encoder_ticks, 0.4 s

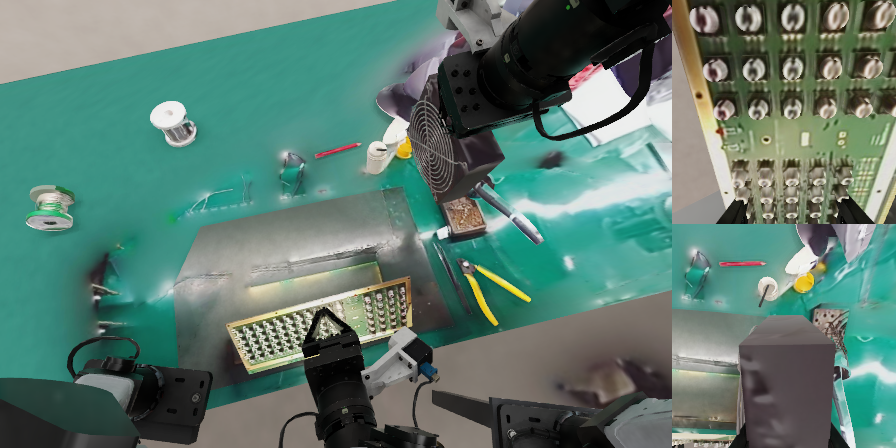R joints 34 102 113 -81 4 11, 326 -102 271, 33 15 -93, 38 -93 -1, 38. L joints -94 117 75 -80 -49 -39, 107 38 92, 78 30 -56, -53 -16 -83, 55. Camera 60 1 563, 40 8 -91, 10 -99 -4
2440,3204,3337,1126,2092,2176,38,976,3382,2901,1133,1495,1608,55

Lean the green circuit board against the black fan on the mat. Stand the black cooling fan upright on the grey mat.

2512,3195,3315,1214,2045,1990,0,980,3371,2903,1103,1457,1597,14
